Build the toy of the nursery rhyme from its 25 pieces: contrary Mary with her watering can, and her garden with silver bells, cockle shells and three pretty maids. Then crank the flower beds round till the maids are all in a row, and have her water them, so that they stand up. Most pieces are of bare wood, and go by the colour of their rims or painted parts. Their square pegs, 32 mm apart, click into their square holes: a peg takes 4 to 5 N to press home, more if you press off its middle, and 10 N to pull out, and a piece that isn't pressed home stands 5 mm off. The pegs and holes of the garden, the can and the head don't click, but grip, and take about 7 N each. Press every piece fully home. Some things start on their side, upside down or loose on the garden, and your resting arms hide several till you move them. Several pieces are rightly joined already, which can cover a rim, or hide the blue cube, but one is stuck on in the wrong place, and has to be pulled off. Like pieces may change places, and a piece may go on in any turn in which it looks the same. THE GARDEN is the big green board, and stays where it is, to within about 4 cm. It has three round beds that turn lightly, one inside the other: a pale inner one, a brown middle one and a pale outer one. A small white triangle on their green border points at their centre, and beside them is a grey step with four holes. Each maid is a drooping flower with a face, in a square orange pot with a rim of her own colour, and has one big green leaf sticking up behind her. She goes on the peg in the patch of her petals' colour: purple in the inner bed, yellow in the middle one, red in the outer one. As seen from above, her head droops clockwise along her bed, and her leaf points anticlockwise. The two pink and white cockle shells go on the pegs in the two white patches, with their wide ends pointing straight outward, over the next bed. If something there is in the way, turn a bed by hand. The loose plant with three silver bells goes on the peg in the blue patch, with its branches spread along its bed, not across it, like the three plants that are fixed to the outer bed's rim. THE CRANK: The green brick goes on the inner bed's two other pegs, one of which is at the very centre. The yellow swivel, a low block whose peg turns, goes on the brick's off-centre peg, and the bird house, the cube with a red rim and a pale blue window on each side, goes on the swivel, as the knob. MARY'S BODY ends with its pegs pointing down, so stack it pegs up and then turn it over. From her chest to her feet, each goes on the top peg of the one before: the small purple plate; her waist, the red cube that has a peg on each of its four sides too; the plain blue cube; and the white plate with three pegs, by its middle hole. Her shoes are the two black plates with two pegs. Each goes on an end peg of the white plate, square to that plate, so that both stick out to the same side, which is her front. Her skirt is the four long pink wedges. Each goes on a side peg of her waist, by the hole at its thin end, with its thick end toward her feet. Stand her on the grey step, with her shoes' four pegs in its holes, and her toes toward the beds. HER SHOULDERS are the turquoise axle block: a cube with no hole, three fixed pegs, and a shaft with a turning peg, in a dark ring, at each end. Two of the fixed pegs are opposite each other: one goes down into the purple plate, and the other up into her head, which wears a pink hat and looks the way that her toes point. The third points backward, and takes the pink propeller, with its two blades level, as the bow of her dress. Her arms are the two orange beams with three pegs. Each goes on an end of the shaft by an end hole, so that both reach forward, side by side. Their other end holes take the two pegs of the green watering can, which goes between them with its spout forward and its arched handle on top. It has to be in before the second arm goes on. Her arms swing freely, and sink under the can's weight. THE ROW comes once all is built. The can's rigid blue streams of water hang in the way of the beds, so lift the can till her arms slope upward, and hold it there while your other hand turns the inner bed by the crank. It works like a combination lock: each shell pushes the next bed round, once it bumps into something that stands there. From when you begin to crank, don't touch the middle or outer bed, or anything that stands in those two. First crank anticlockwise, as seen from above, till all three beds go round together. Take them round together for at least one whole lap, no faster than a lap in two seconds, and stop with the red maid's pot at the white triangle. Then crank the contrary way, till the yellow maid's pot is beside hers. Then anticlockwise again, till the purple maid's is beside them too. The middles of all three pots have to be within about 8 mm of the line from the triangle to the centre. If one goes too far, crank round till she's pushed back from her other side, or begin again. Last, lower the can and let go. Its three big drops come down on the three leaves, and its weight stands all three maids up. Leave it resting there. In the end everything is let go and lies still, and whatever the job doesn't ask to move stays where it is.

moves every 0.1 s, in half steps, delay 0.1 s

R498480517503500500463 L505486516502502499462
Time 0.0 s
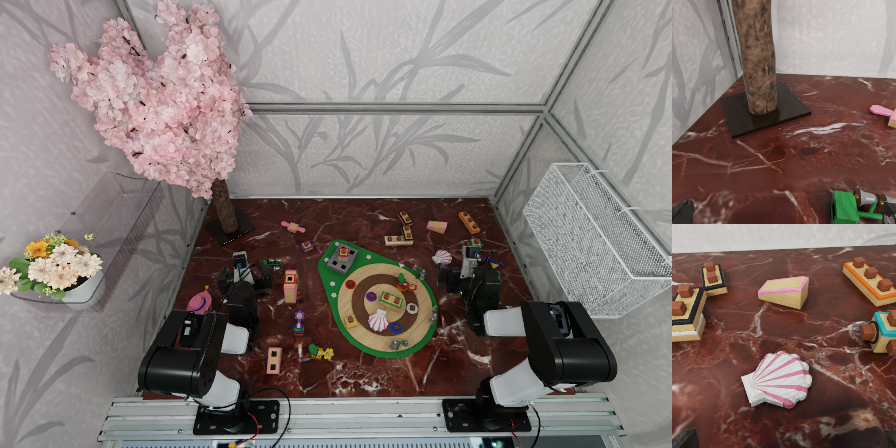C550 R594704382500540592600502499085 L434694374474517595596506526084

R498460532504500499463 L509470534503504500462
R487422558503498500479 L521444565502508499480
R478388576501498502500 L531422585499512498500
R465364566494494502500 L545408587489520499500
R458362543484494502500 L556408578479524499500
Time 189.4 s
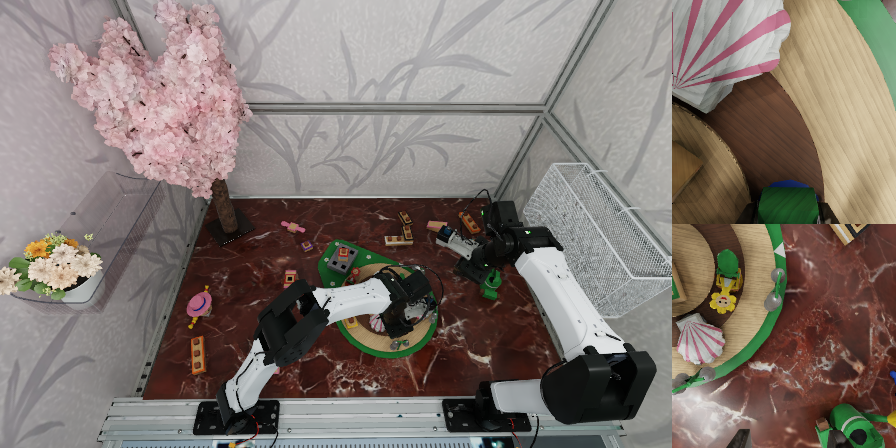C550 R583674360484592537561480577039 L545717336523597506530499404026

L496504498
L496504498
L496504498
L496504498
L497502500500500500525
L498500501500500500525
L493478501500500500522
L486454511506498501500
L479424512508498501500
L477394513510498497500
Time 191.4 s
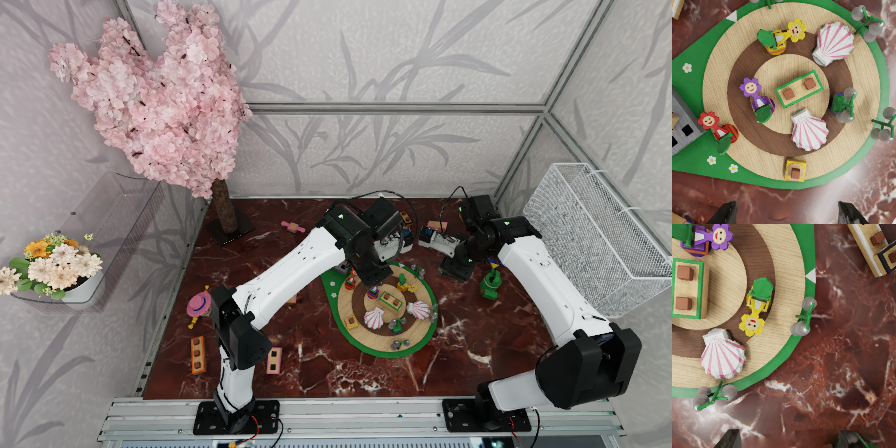C550 R567675362480594527544484588053 L522659350533592522549503413049

R395512486485458481505 L377330544531464471500
R394516482487458480500 L366344547531460471500
R395524470487456480500 L353378549527454476500
R394528466487456477500 L346400553525448480500
R397536459489456476500 L354452556519448488500
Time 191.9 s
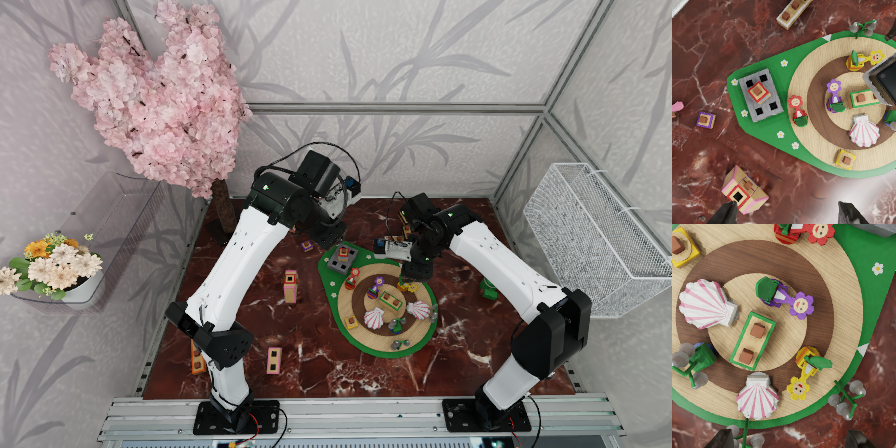C550 R543678357483598513513490599057 L494639364531585542574506433049

R396542455490456475500 L363492562512450493500
R402552447491458476500 L392548557505460496500
R406558444491458476500 L419578561503468498500
R418574447493462475500 L451588551508478497500
R426586451496464475500 L471578548513484495500
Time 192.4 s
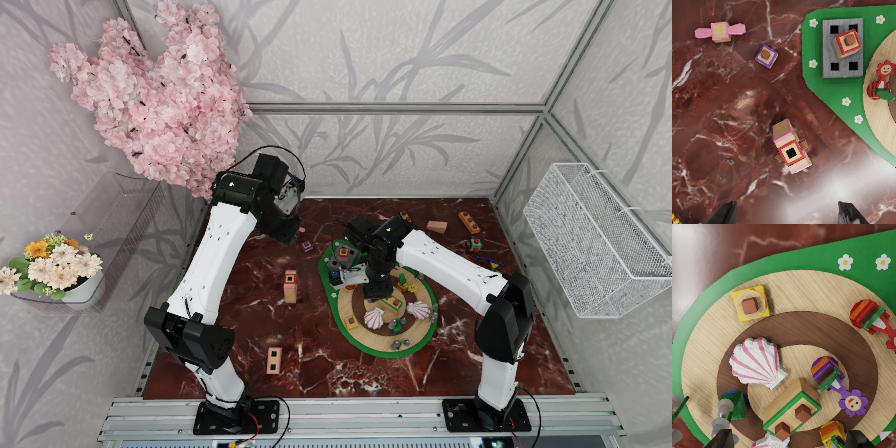C550 R518691345494600502479497598057 L468663371512594533590504456049

R449592464497472480500 L488552540522490493500
R466590479499480483500 L496528537528494491500
R485574494501488489500 L502502534531496491500
R497562500501494489500 L506484533531496491500
R501534504501498494500 L510466533531500491500
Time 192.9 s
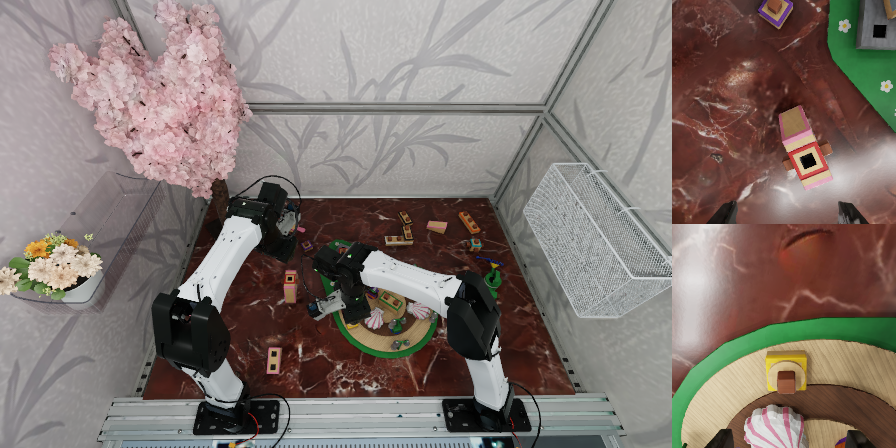C550 R512703340501600500469501595057 L466679372510595529591503459049

R501514504 L515456529528500491500
R504508502 L514450524527502492500
R506508501 L512448521527502492500
R506508501 L510448520525502490500
R506508501 L510450520524500491500
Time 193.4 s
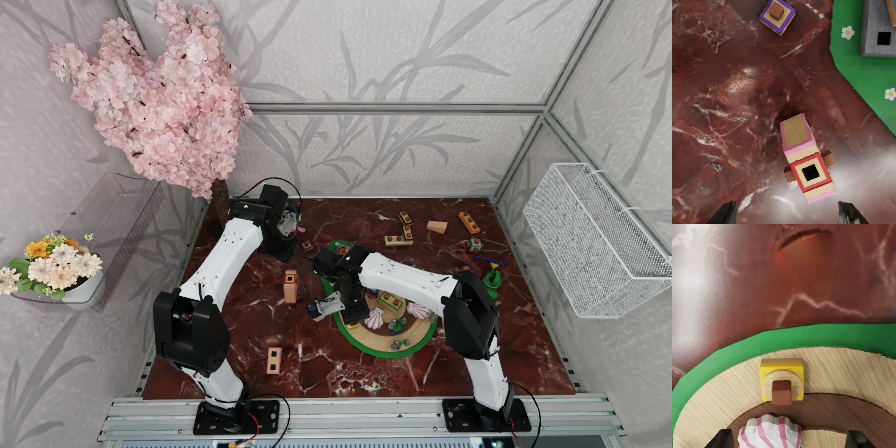C550 R512704340501600500469500595057 L466680373510595531591503459049

R506508501 L512450519524500491500
R506508501 L510450520525500493500
R506508501 L510450520525500493500
R506506501 L512450519524502491500
R504504499 L512450519524502491500
L512450519524502491500
L511450517524500491500
L510450520525500493500
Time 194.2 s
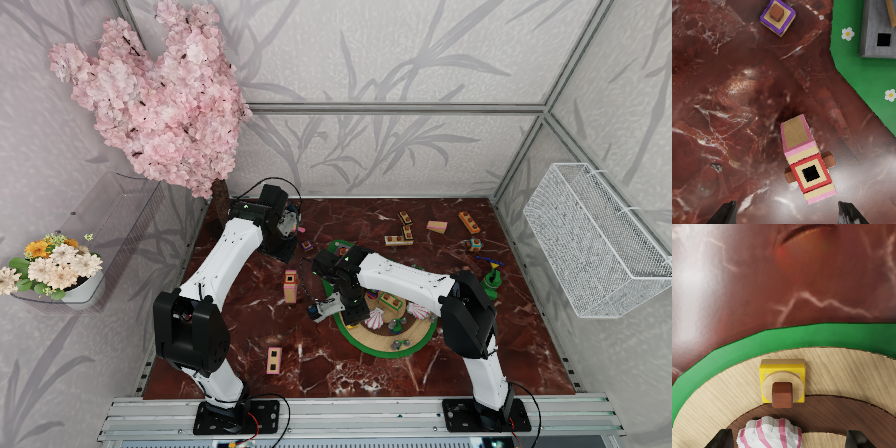C550 R512705340502600500469501595057 L466680373510595531591503459049

L509450518525500493500
L509450518524500491500
L511450517524502491500
L512450519524502491500
L511450517524500491500
L509450518524500491500
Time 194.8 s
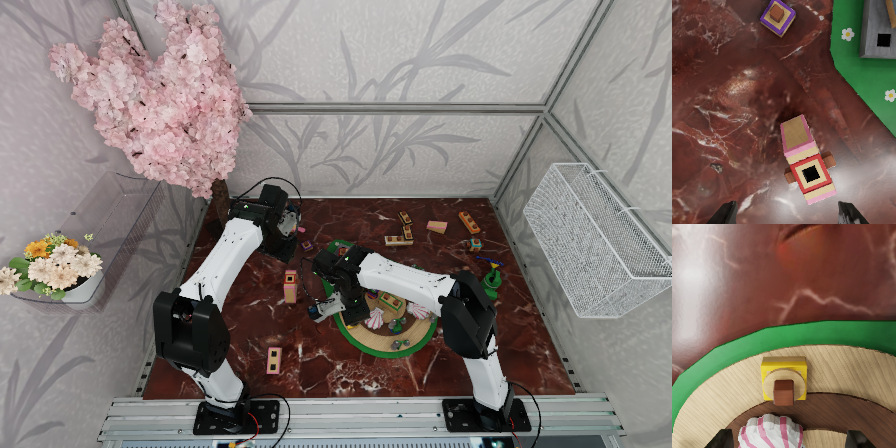C550 R512705340503600500469501595057 L466679373510595531591503459049

L509450518524500491500
L511450517524500491500
L509450518525500493500
L509450518525500493500
L511450517524500491500
L511450517524502491500
L511450517524502491500
R502516499 L511450517524500491500
R503530498500498503500 L511450517524500491500
R505544496 L511450517524500491500
R508552494 L511450517524500491500
R502538499 L511450517524500491500
R496526501502498506500 L511450517524500491500
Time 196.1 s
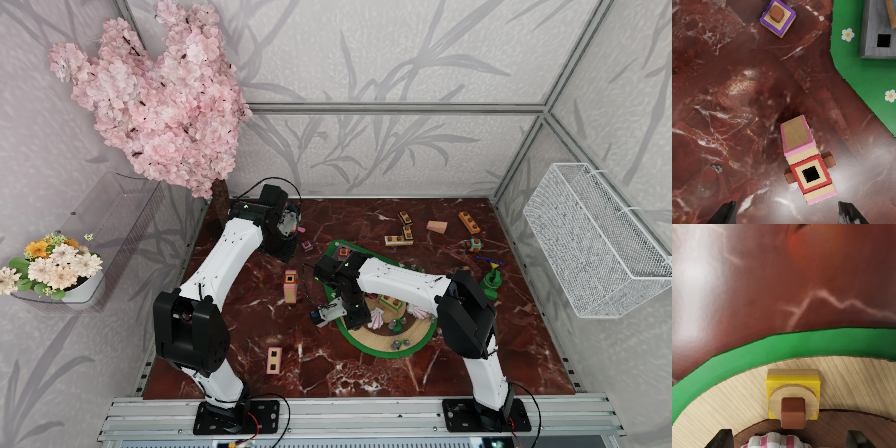C550 R514712339504600499468502595057 L466679374510594532591504460049

R494514502502498506500 L510454515522500493500
R497510500 L507468512516502495500
R500508497 L506486508508502497500
R502506496 L505500506
R505506496 L507502505
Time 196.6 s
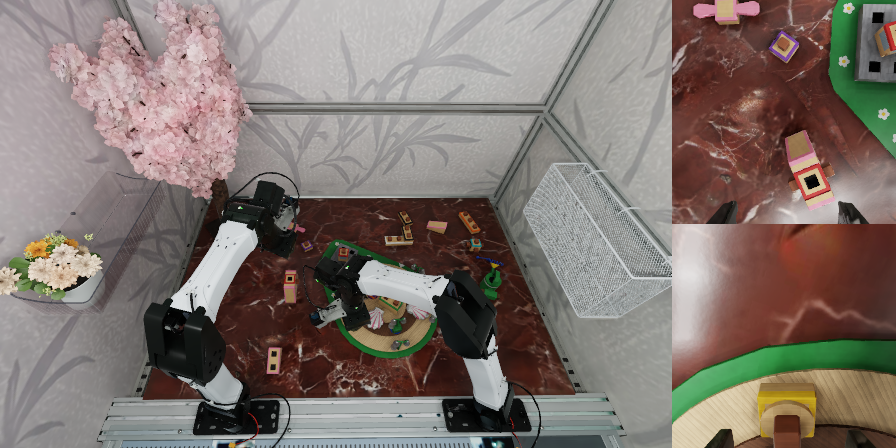C550 R513713340502600500467500594057 L466673375512591540592505460049

R505506496 L507502505
R505506496 L507502505
R503504495 L507502505
R505504496 L507502505
R503502498 L505502503
L504502502
L504504502
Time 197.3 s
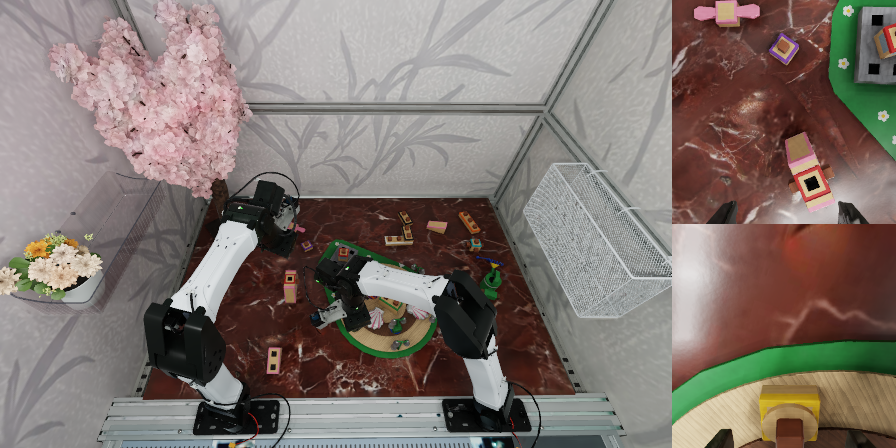C550 R513714340502600500467501594057 L466673376513590541592505460049

L503504500
L503504500
L503504500
L503504500
R499496498 L501504502
R499494498 L501504502
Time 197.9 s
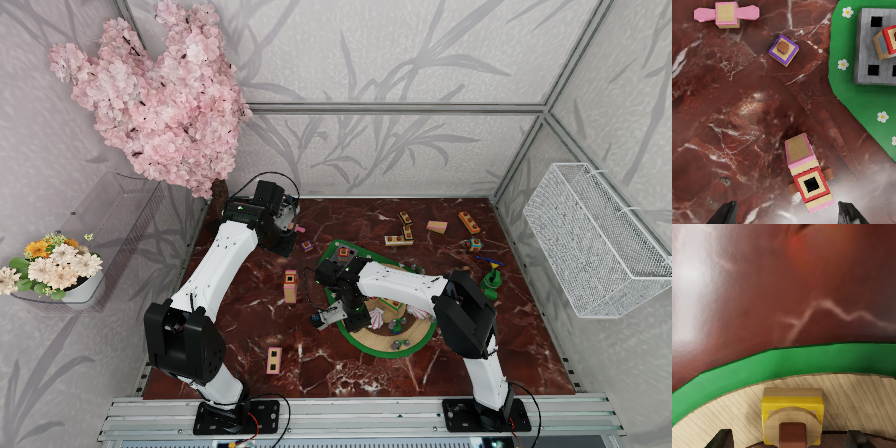C550 R513715339502600500467501594057 L467673376513590541592505460049

R499494498 L503504500
R497494500 L503504500
R497492500 L503504500
R498492501 L501504502
R498492501
R498492501
R497492500
R498504501 L503504500
R498514501 L501504502
R500518503
R498518501
R497512502
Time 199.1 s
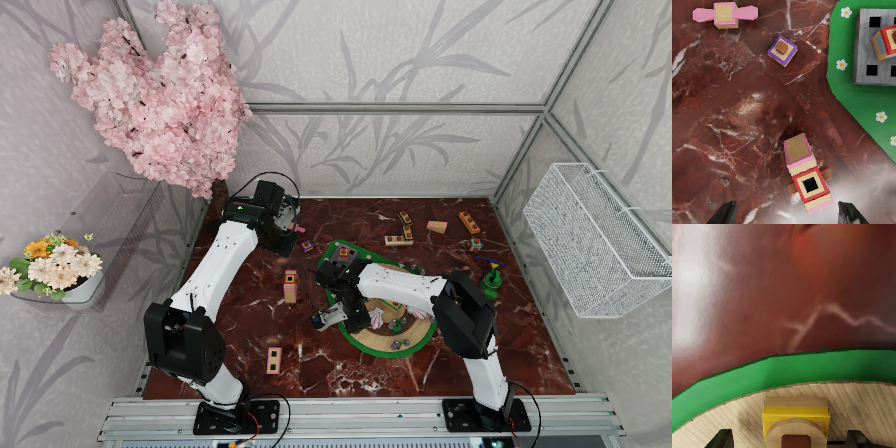C550 R513717339502600500467501594057 L467673376513590541592504460049

R496510501
R498508501
R500506500
R502506499
R500506497
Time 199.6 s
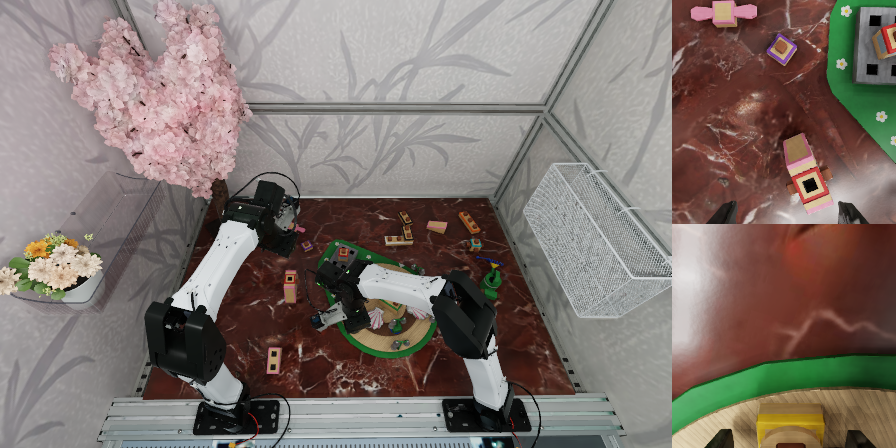C550 R513717340501600501467500594057 L467673376513591540592504460049

R502506499
R502506499
R502506499
R502506499
R502506499
R502506499
R502506499
R502506499
R500506500
R500506500
R500504500
R500504500
R500506500
R500506500
R500504500
R500506500
R500506500
R500504500
R500506500
R500506500499502498460
R500506500499502498460
R500506500499502498460
R500506500499502498470
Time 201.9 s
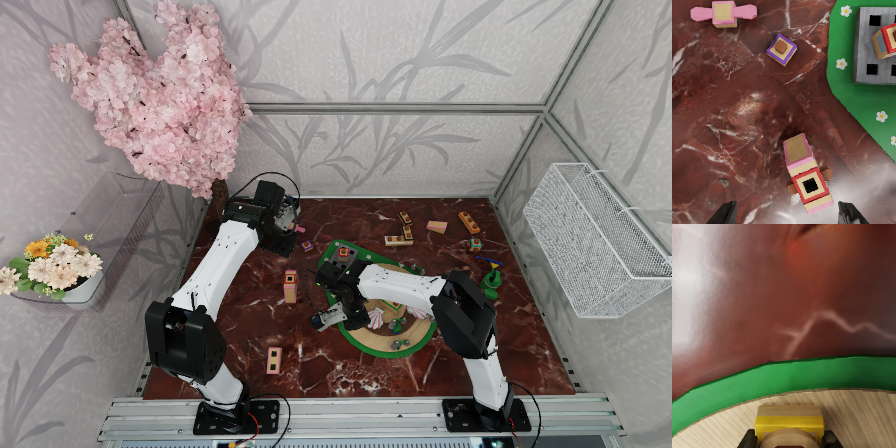C550 R513717339501600500467500594030 L467673376513590540591504460049

R500506500499502498470
R500506500499502498470
R500506500
R500506500
R500504500
R500506500
R500504500
R500504500
R500506500
R500506500
R500504500
R500504500
R500506500
R500504500
R500504500
R500506500
R500506500
R500504500
R500504500
R500506500
R500504500
R500506500
R500504500
R500480500
R500458500500500500490
R515420506501508502490
R528390513502518503490
R557378524504534505490
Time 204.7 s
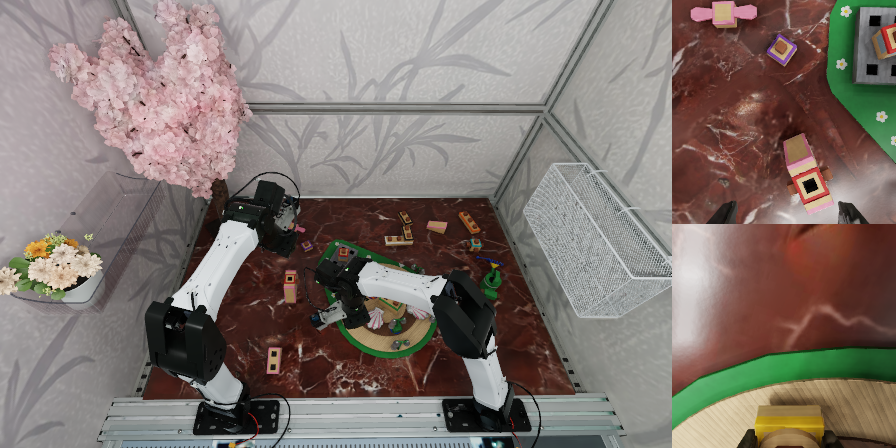C550 R515711341502600499471502596030 L467673376513590540591504460049

R577372534506546508490
R590390534505552506490
R590410531504554505490
R587436523501554504490
R584450520501554504490
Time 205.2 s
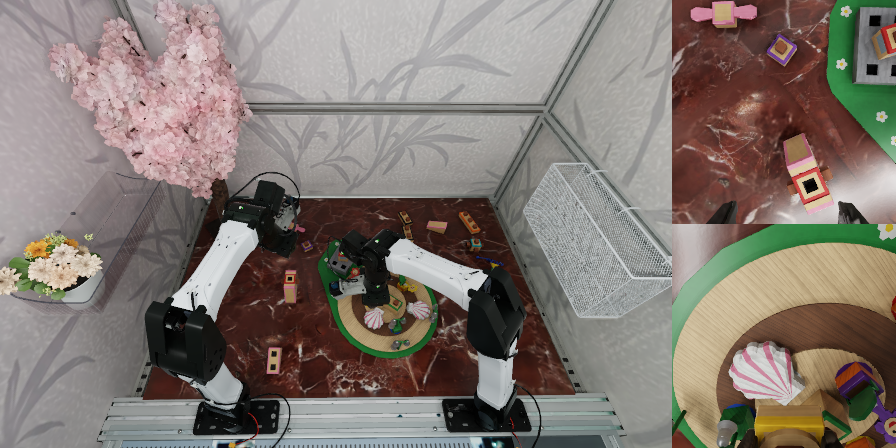C550 R529697349500600500500500600030 L467673376513590540591504460049

R584470516501556504490
R582484514502556503490
R567508511502548503490
R550526512507540505490
R524526511508526507490
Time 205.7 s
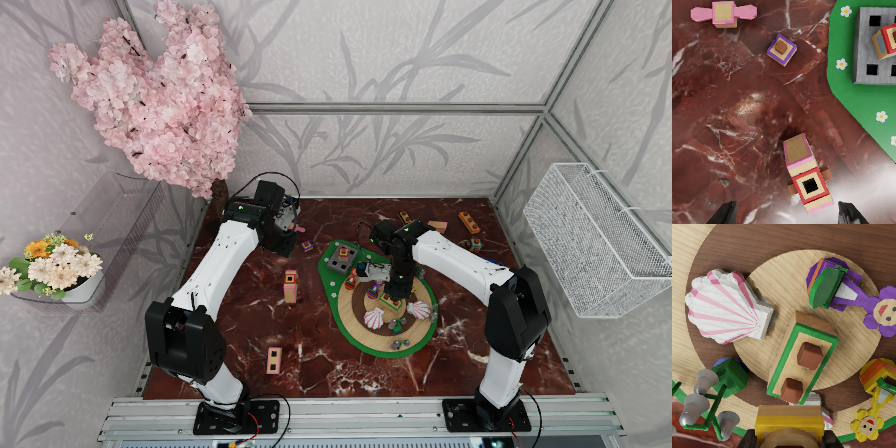C550 R546701351502600496534503594030 L467673376513590540591504460049

R507520512511516507490
R492498516512506509490
R490490513511502507490
R493484511509500505490
R497484505508502504490
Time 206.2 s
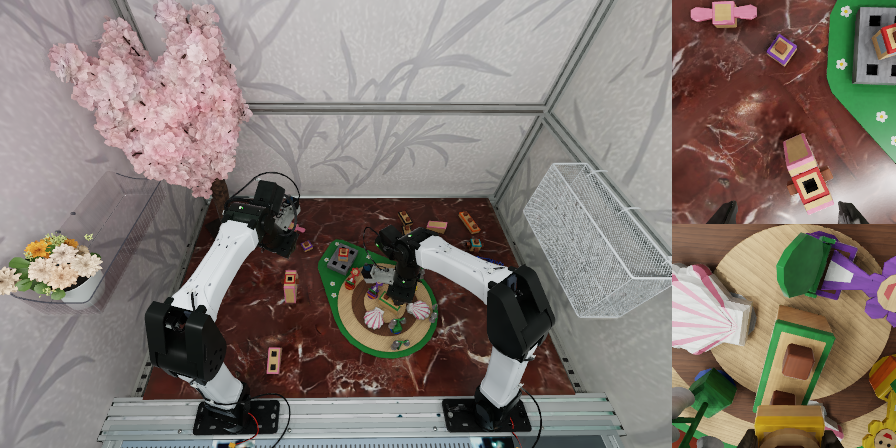C550 R546704352500600498537502593030 L467673376513590540591504460049

R499484506507502502490
R498484504507502502490
R499484506505502503490
R499484506505500503490
R499484506507500502490
R498484504507500502490
R498484504507500502490
R499484506507500502490
R499484506507502502490
R499484506507500502490
R499484506507500502490
R499484506507500502490
R499484506507500502490
R501484504507500502490
R501484504507502502490
R501484504507502502490
R501484504505500503490
R501484504
R500486503
R500486503
R500486503
R500486503
R500486503
R500488503507502502490
R501492504507502502490
R501498504507502502490
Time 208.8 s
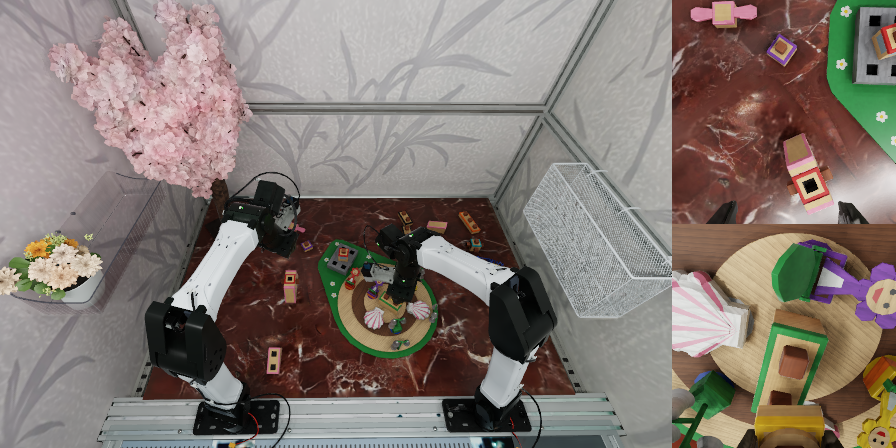C550 R546702353498600500537500593030 L467673376514590540591504460049

R504506502
R504506502
R504502502
R502500503
R504500502
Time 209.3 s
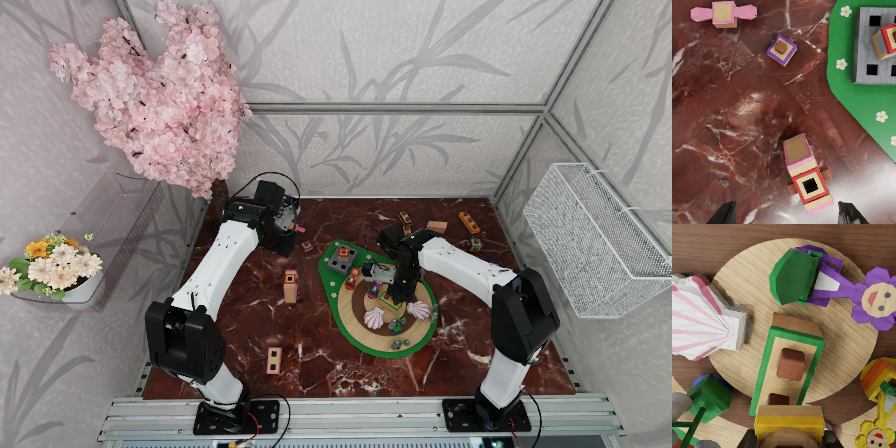C550 R546703353498600501537500593030 L467673376514590540591504460049

R504500502
R506500501
R506500501
R506500501
R506500501
R506500501
R506500501
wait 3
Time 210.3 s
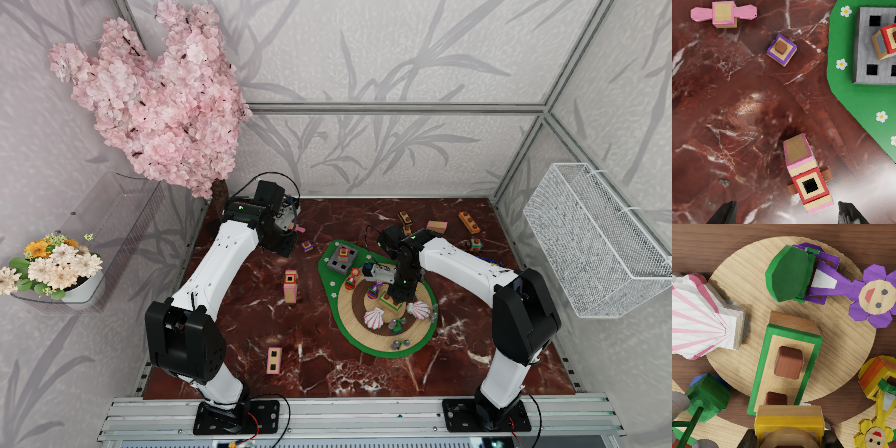C550 R546703353498600502538499593030 L467673376514590540591504460049

hold
R500502500
R500504500
R500506500
R500506500
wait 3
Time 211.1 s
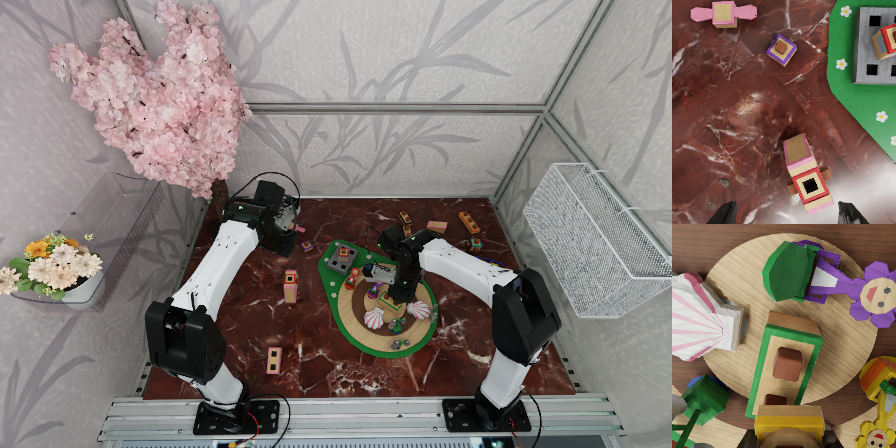C550 R546704353498600502538499593030 L467673376514590540591504460049

hold
R499506498
R499510498
R499512498
R497510500
R497510500
R497510500
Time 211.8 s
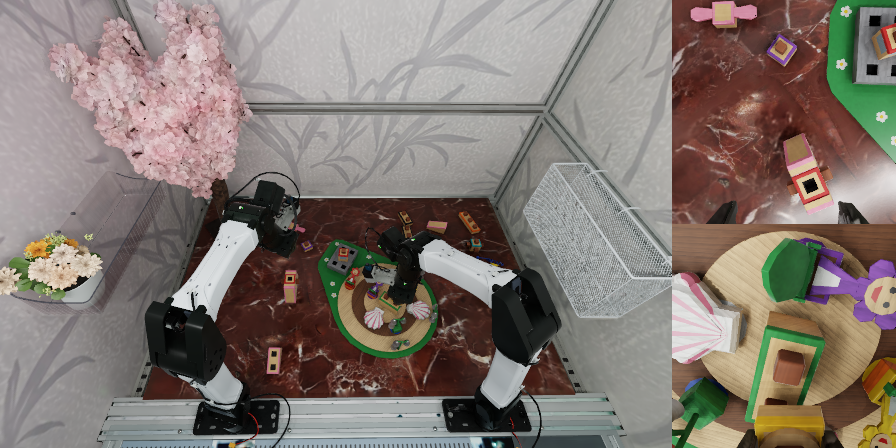C550 R547705353498600502538499592030 L467673376514590540591504460049

R497512500
R497514500
R499514498
R499514498
R499514498
R499514498
R499514498
R499514498
R499514498
R499514498
R500500500500500500490
R500484500503500500490
R497484500500500500490
R496482498497498500490
R496476501
R496468501
R494472502
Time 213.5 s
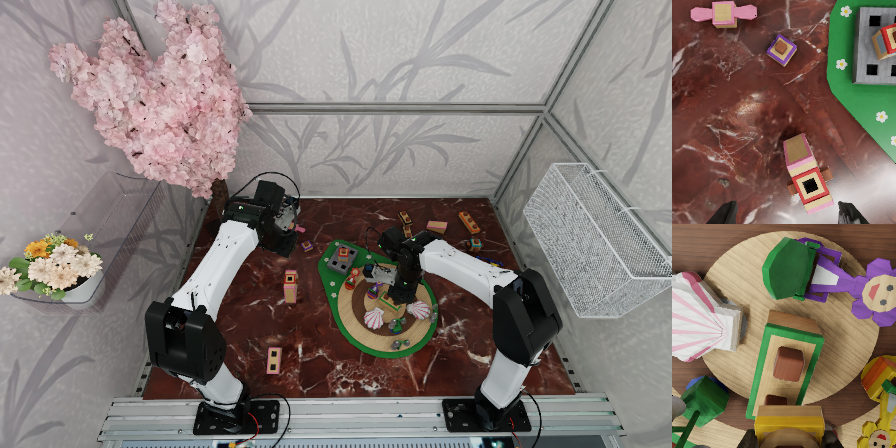C550 R546704353498600503538498592030 L467673376514590540591504460049

R497480500
R497490500
R497494500
R496498501
R496500501
R496500501
R496500501
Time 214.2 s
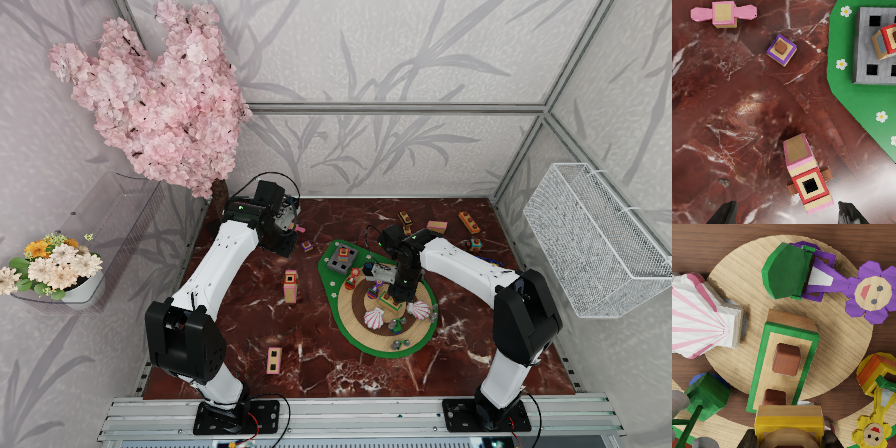C550 R546703353498600503538498592030 L467673376514590540591504460049

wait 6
R498500497498506501490
R496502495498510501490
R495502494498516501490
R494502492498520501490
R494502492498522501490
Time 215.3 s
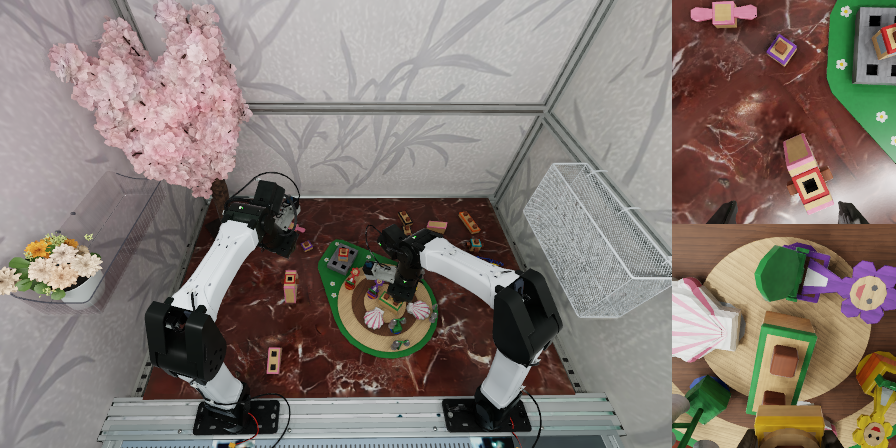C550 R546703353498600503544498590030 L467673376514590540591504460049

R494504489497522500490
R493504488497522500490
R493504488497522500490
R496504488497522500490
R497506487497522500490
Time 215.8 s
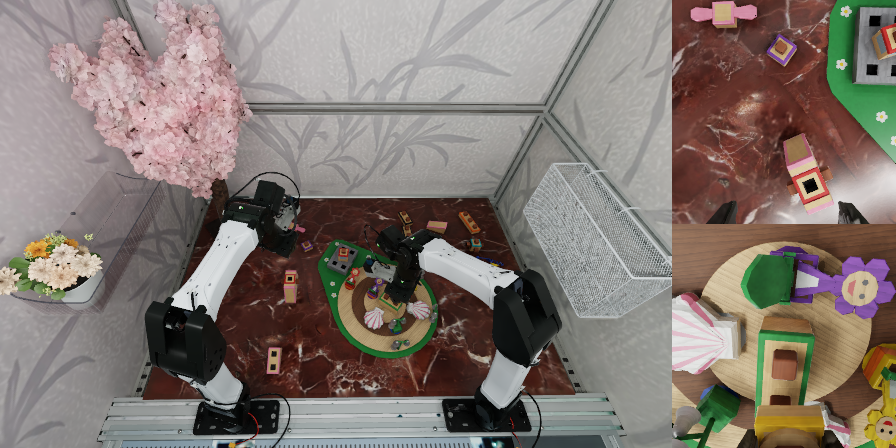C550 R545703353498600503555499584030 L467673376514590540591504460049

R499506488497516500490
R499506488497512500490
R500504490497506500490
R498504491
R498504491
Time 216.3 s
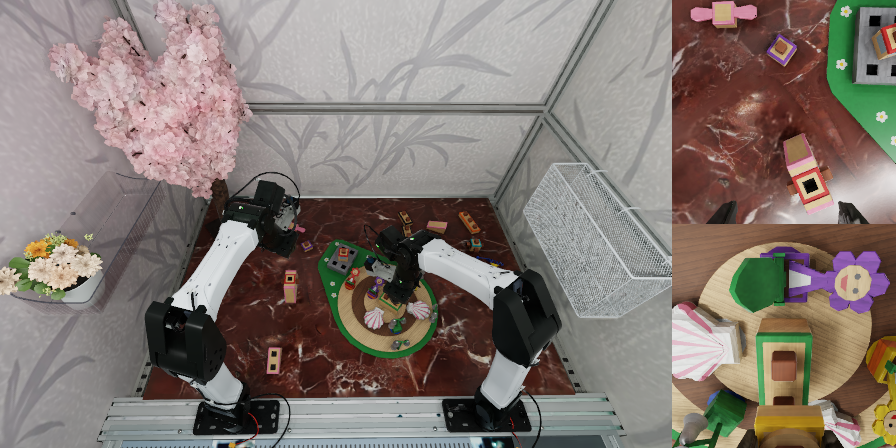C550 R545703352498600503559499581030 L467673376514590540591504460049

R498504491
R498504491
R500504490
R501504492
R502504493
R502502496
R502502496
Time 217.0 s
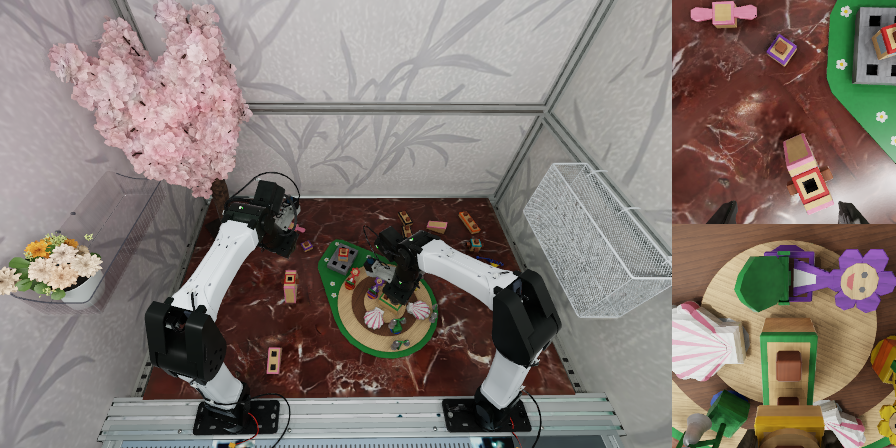C550 R545703352498600502559500580030 L467673376514590540591504460049

R502502496
R502502496
R502502496
R502502496
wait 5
R501502502
hold
R500504503
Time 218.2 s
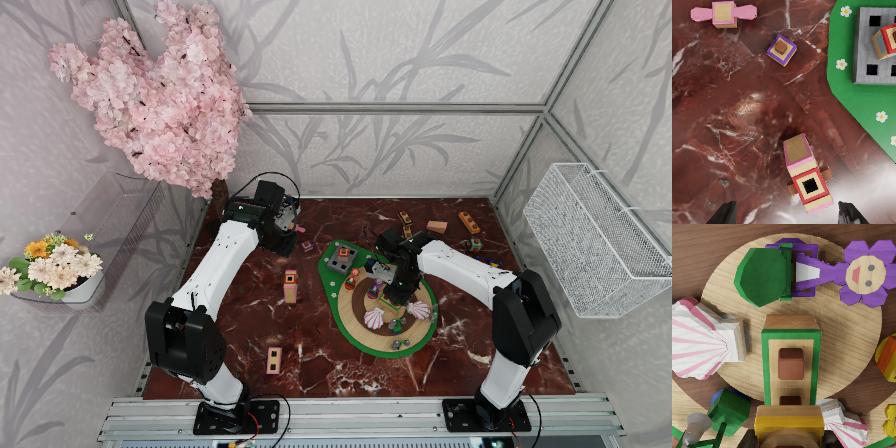C550 R545704351499600501560500580030 L467673376514590540591504460049

R499500506
R499500506
R499500506
R499500506
R499500506
R499500506
R499500506
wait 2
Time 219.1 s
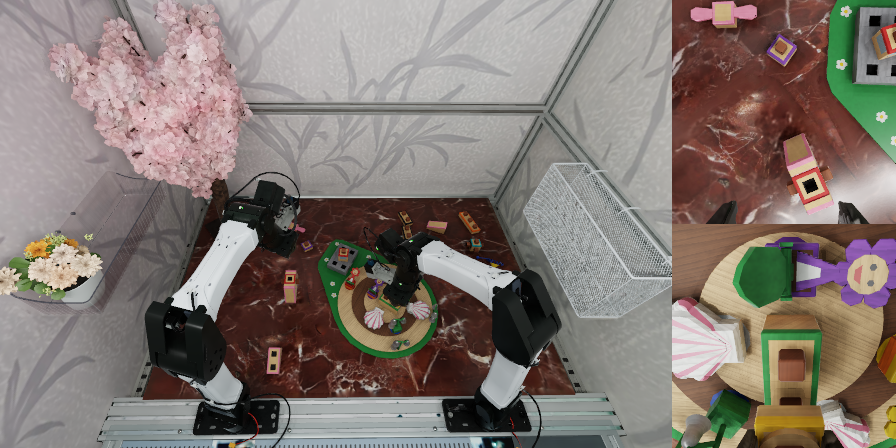C550 R545704351498600502560500580030 L467673376514590540591504460049

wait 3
R500504500500502500490
R501508502
R501510502
R501510502
R500510503
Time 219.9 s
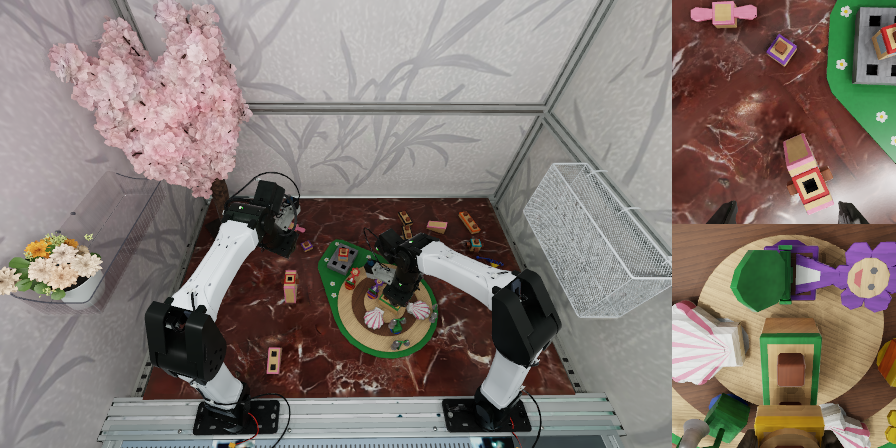C550 R545705351498600502560500580030 L467673376514590540591504460049

R501510502
R500512500
R502514499
R502514499
R502514499
R500512500
R498506504
R498506501
R500506500
R500506500
R500506500
R500506500
R500506500
R500506500
R500506500
R500506500
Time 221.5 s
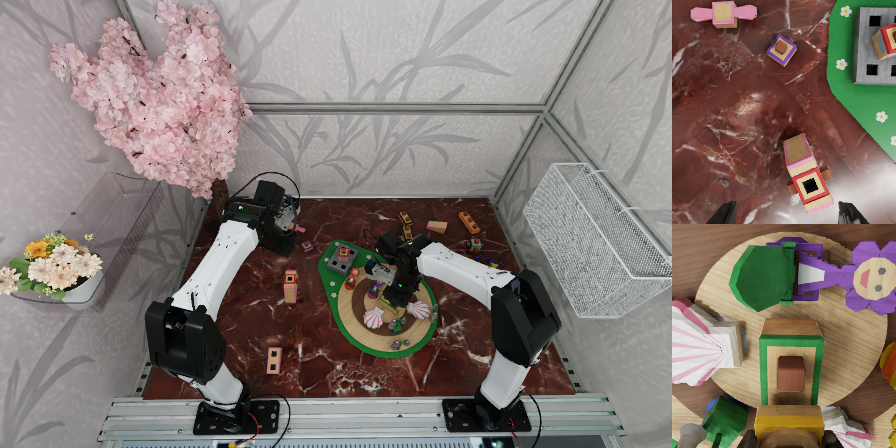C550 R545706351498600502560500580030 L467673376514590540591504460049

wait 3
R500504500
R499508498
R502512496
R505518493496500498490
R507524489493500495490
R509526485491500495490
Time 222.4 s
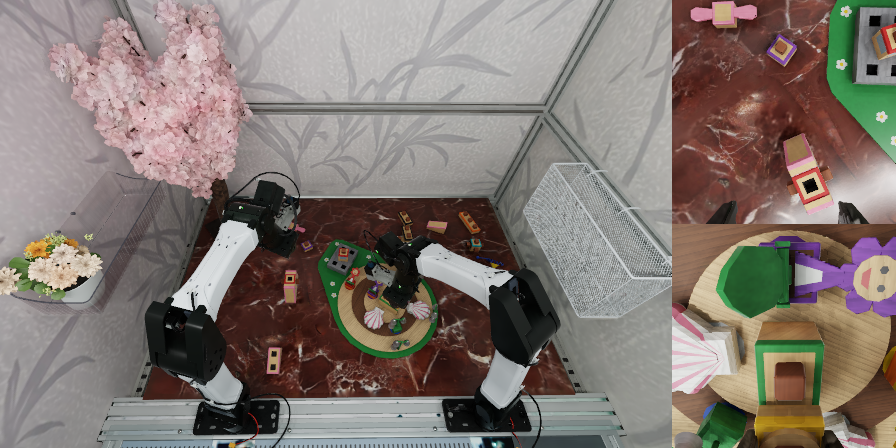C550 R545708351498600502560500580030 L467673376514590540591504460049

R511532481488500491490
R514538476485500491490
R514538476485500491490
R516538478485500491490
R510528484489500493490
R507516489493498495490
R502510493496498498490
R500502497499498498490
hold
R500502497
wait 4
R500502500500500500525 L519500511497494500500
R498502501501500502525 L539502520493490498500
R500478500501500502522 L571510536488482497507
R502450499 L592520540483476498507
R512414506507506502500 L602536537480470500505
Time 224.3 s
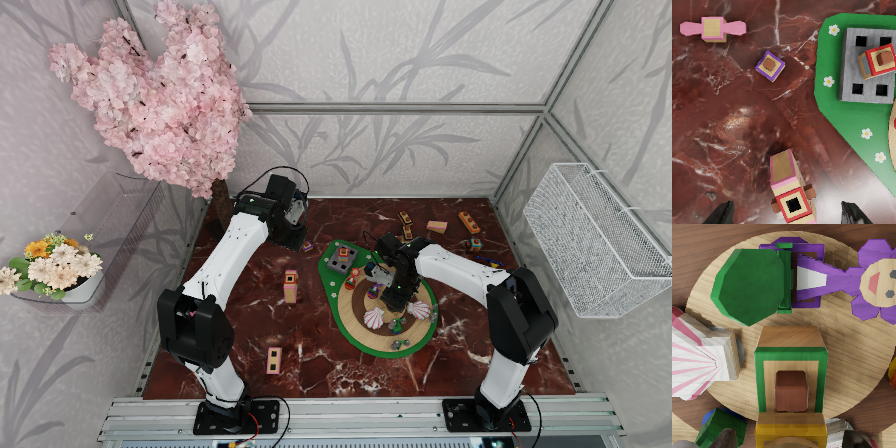C550 R545707351498600500560501580054 L480674383515591538593500464056

R523382513511510507500 L603546531478466502500
R555370528519524511500 L596562522479464506500
R586366535523534513500 L589570516482464506500
R593386531524538511500 L575584512483466508500
R583406524523534510500 L565590512486470508500
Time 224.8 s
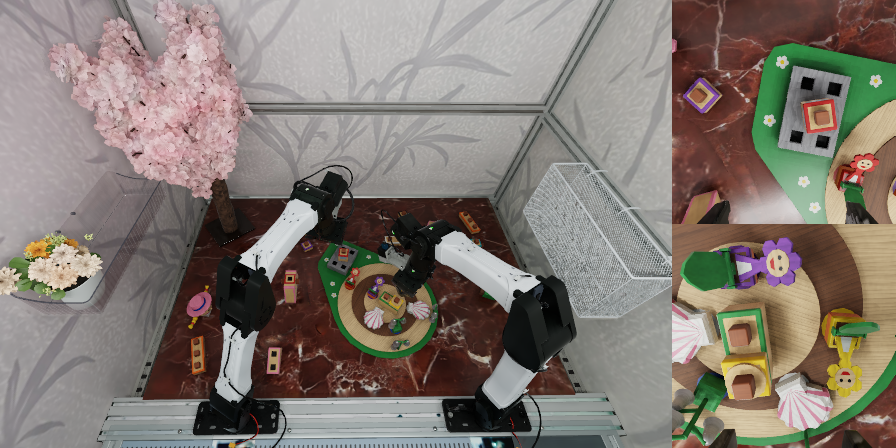C550 R557690358493599511574498567054 L503686389510595530597497478056

R557432514518524506500 L542588515492474509500
R540446509517516505500 L525582516495480509500
R521462504511508501500 L510560515499484508500
R508470501508502501500 L504544518502488506500
R506474498508500501500 L499524511501494504500
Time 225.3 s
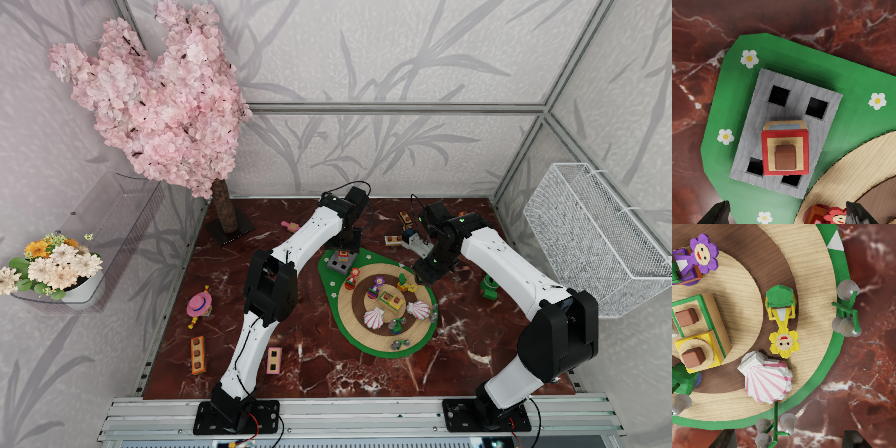C550 R563686360493599514579497561054 L508699391505596526599499486056

R504474499508500501500 L495512504
R504474499508500501500 L492510499
R504474499508500501500 L492510499499498506500
R504474499508500501500 L492510499499498506500
R504474499508500501500 L492510499499498506500
R504474499507500499500 L492510499499498506500
R504480499 L492510499499498506500
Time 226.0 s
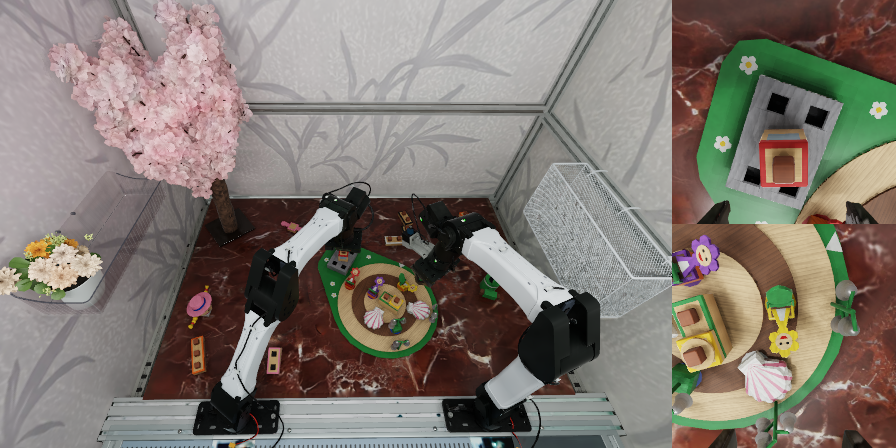C550 R563685359492598516579497561054 L508699392505596527599499487056

R504486502 L492510499499498506500
R502492503 L493510498
R502492503 L495510497
R501490504 L498508497
R501490504 L500506497
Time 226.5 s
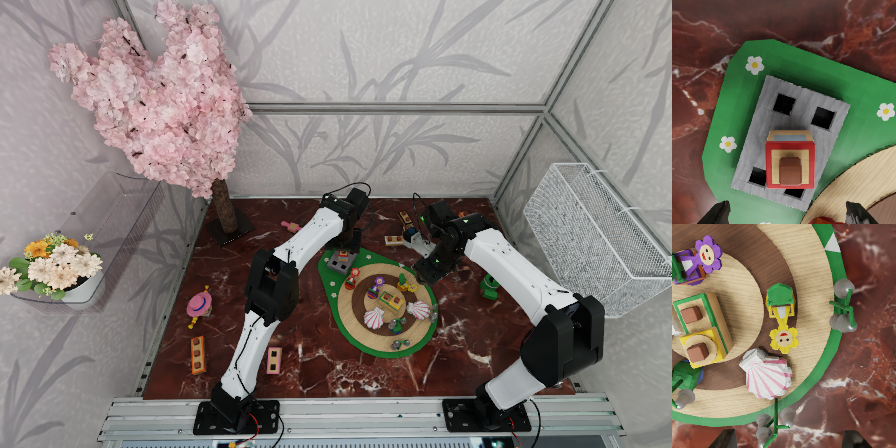C550 R563684359492598516579497561054 L507700392503596527599501487056

R501490504 L500506497
R501490504 L500506497
R501490504 L500506497
R501492504 L500506497
R501496502 L500506497
R501498502 L500506497
L500506497
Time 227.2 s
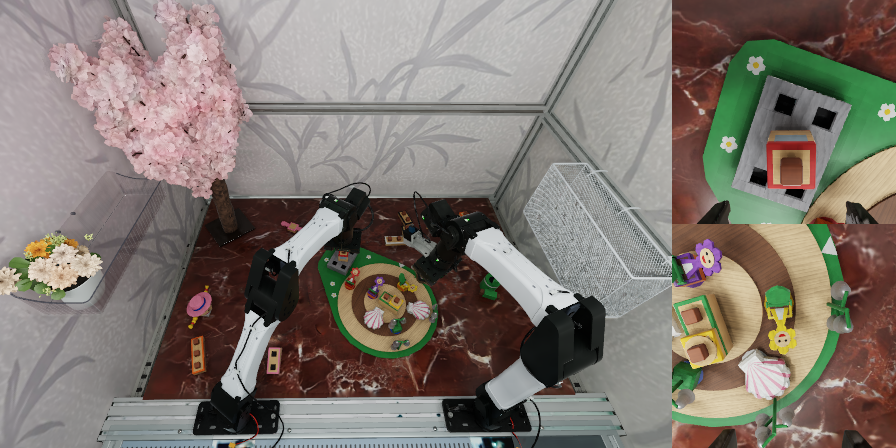C550 R563683359492598517579496561054 L507700392503596527599501488056

L500506497
L500506497
L500506497
L500504497
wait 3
L501516502
L501532504
L502544509497500502500
L503548513
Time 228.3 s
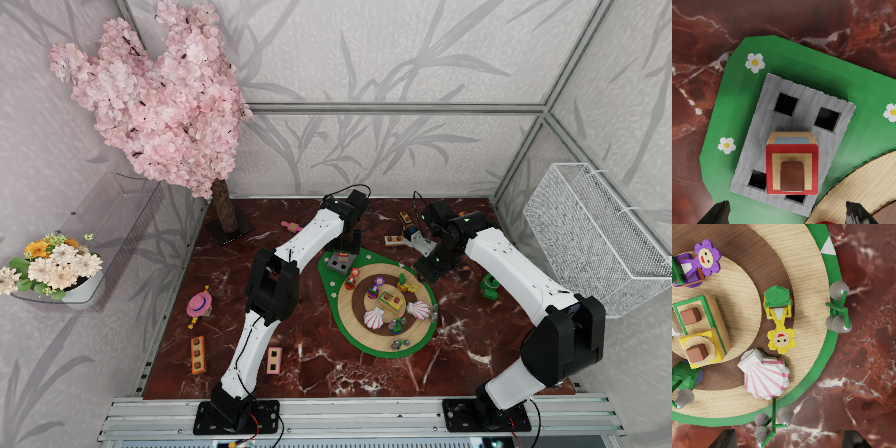C550 R563683360492598517579496561054 L507704392502597525599502488056

L502536516
L502518516
L501502514
L499500511
L499500508
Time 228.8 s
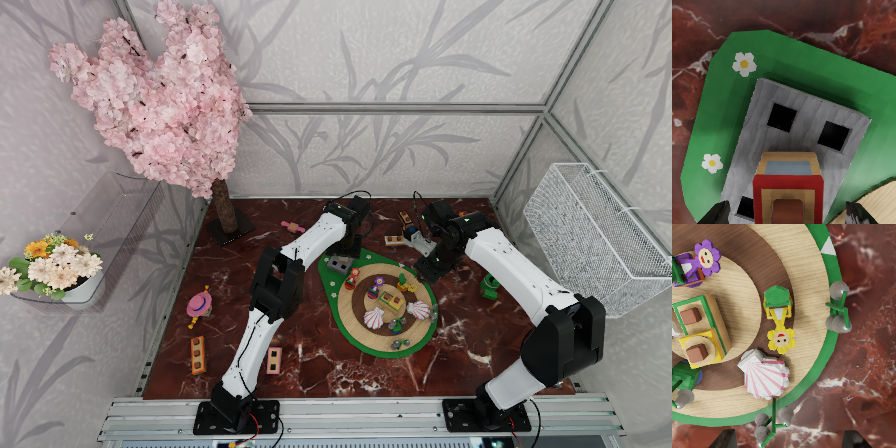C550 R563683360492598517579496561054 L508709393501597525599502488056

L498500507
L497500505
L497500505
L497500505
L497500505
L497500505
L498500504
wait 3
L499510506
L497520510
